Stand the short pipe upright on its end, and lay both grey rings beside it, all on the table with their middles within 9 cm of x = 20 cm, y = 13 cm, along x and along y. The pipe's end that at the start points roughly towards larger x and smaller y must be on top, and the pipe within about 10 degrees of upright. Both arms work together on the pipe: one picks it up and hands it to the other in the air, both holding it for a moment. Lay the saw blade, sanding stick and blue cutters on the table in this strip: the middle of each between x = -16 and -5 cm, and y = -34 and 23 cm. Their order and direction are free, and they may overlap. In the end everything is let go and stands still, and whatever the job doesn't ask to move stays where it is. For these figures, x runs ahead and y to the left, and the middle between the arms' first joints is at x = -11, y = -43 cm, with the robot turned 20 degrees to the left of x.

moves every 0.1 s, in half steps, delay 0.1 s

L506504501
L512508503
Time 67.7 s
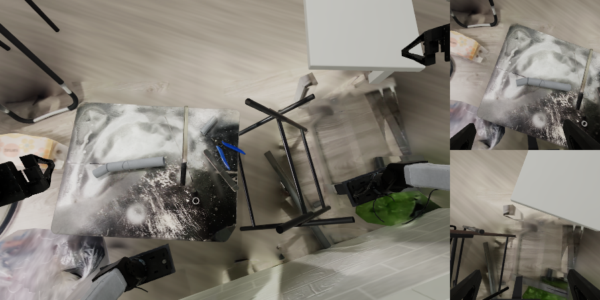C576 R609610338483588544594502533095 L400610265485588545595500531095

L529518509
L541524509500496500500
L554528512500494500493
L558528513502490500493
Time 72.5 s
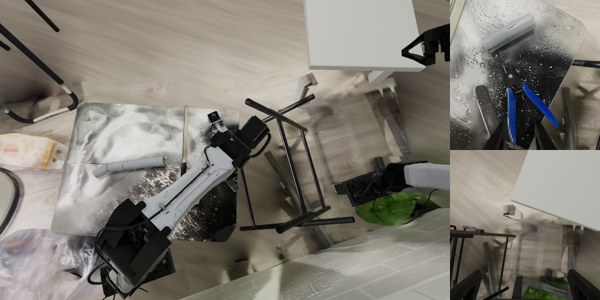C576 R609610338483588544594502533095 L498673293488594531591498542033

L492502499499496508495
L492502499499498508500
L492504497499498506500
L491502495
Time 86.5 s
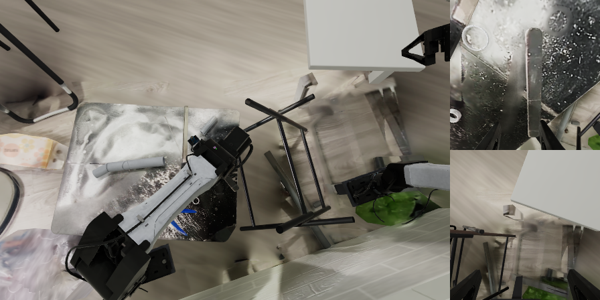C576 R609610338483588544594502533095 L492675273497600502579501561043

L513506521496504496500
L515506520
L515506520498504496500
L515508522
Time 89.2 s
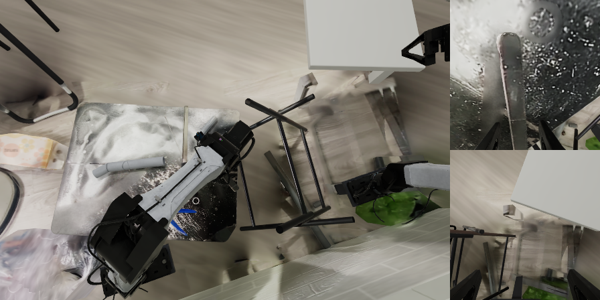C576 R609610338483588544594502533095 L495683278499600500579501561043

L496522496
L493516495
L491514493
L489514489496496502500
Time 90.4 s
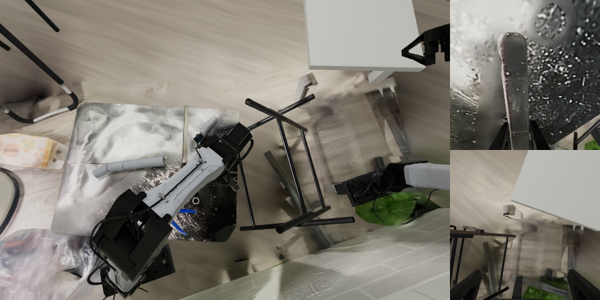C576 R609610338483588544594502533095 L495686278499600500577501563022

L498506498500500500489
L498504498498500500490
L498504498498500500494
L498504498498500500494
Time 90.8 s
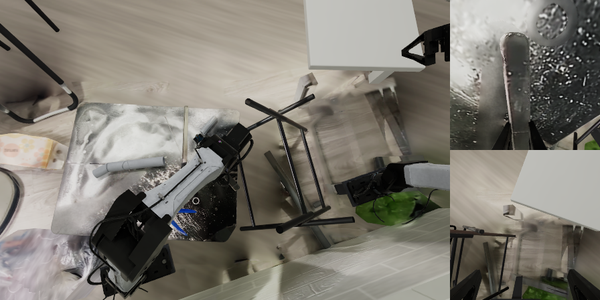C576 R609610338483588544594502533095 L495686278499600500577501563020

L500498498498500500494
L498494498498500500504
L498478498
L498464498
L498454498
L502444502
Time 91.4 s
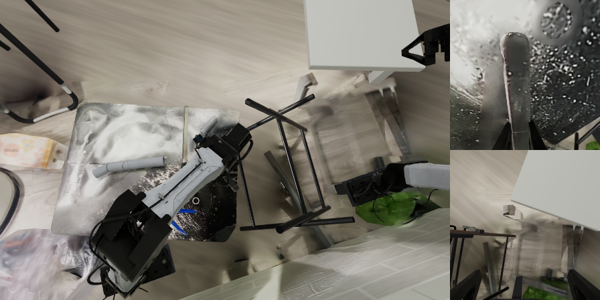C576 R609610338483588544594502533095 L494686277498600499577502563020

L507446507
L509452509505502495500
L507458509505502495500
L509460509505502495500
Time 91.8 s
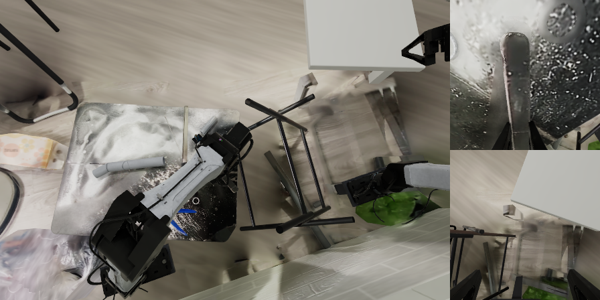C576 R609610338483588544594502533095 L494684276496600497577505563020

L509460511507502495500
L509460511507502493500
L509462511507500493500
L507470509505500495500
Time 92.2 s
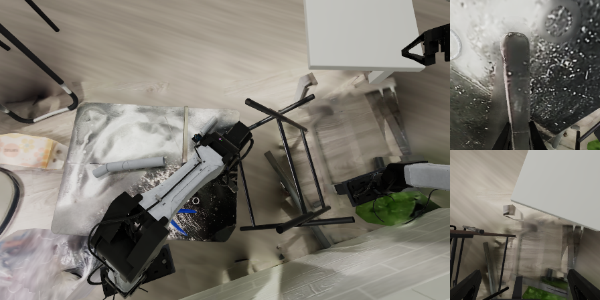C576 R609610338483588544594502533095 L494682276497600498577504563020

L505484505
hold
L498506496
L498506498
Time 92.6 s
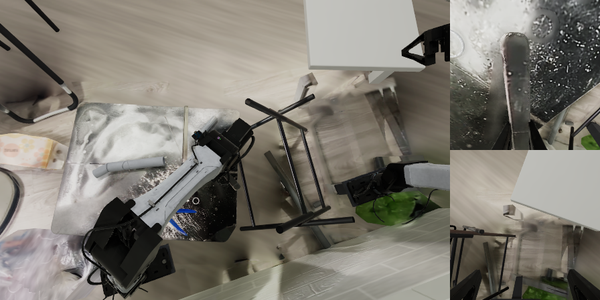C576 R609610338483588544594502533095 L495678278499600500577501563020

L500506498
L500506498
L500506498
L500506498
L500506498
L500506498
L500506498
L493506495
L487506491
L470504481500498500500
L457498477502496500500
L444488472506494497500
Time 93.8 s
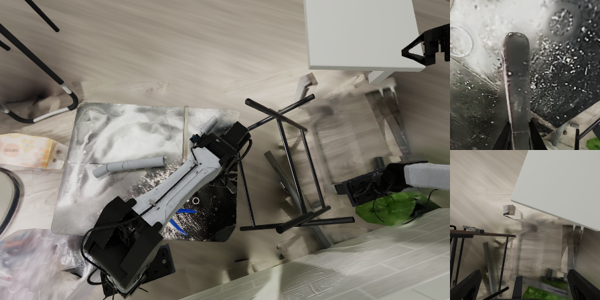C576 R609610338483588544594502533095 L491681274497600497577505564020

L440480473507494495500
L436482471509494495500
L436488471507494495500
L436492469507494495500
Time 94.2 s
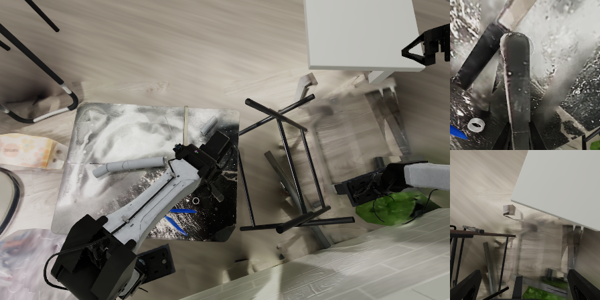C576 R609610338483588544594502533095 L480679267497600497574505567020

L436492471507494495500
L434492470507496495500
L436492469507496495500
L436494467506496497500
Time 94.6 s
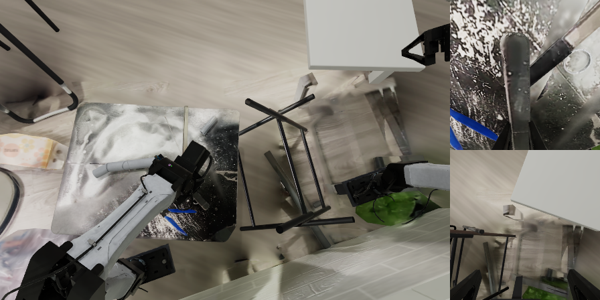C576 R609610338483588544594502533095 L468679260498600497570504571020

L436496467506496497500
L433496466
L431498464504498498500
L433498464504498500500
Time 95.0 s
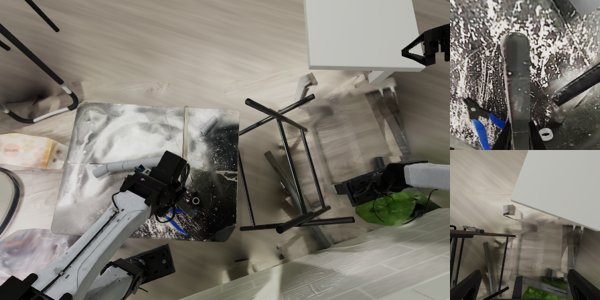C576 R609610338483588544594502533095 L456678254499600498567502575020

L433498462504498500500
L433498460502498500500
L433500460
L452500469
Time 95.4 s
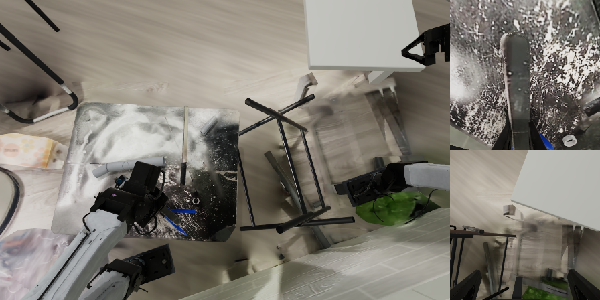C576 R609610338483588544594502533095 L445678248500600500562500578020

L462508470498506500500
L469512474498504500500
L471514475
L480516486
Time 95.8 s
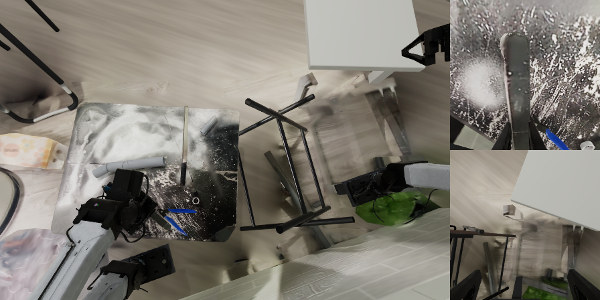C576 R609610338483588544594502533095 L438679243500600499561501579020

L487518493
L492520499
L494518503
L496518504
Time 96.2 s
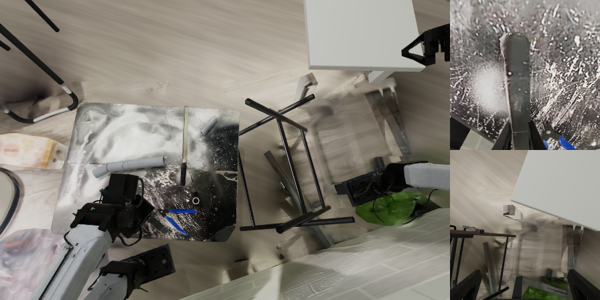C576 R609610338483588544594502533095 L436682241500600498562502579020

L499520506
L498522504
L498518504
L499514506
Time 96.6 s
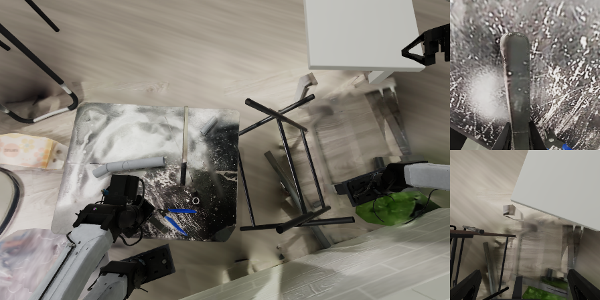C576 R609610338483588544594502533095 L436684241500600498562502578020

L499510506504500502521
L498508504502500502521
L498506502502500500513
L498504502
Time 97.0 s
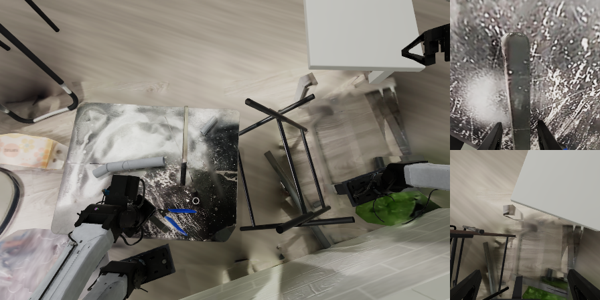C576 R609610338483588544594502533095 L436685241500600499562501578039

L498504502
L498504500
hold
hold
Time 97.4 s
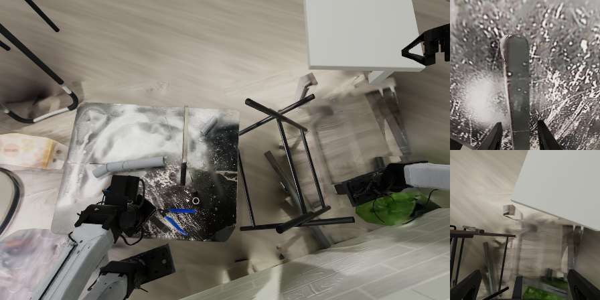C576 R609610338483588544594502533095 L436685242500600500562500578040

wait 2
L500496500
L500492500
L500480500
L500468500
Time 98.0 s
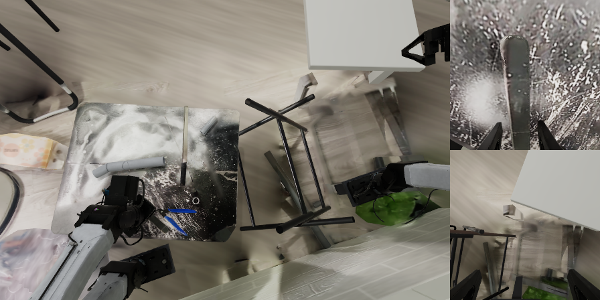C576 R609610338483588544594502533095 L436685241500600500563500578040

L505458509500504500500
L508450519502506500500
L516456534502514500500
L523464542500520500500
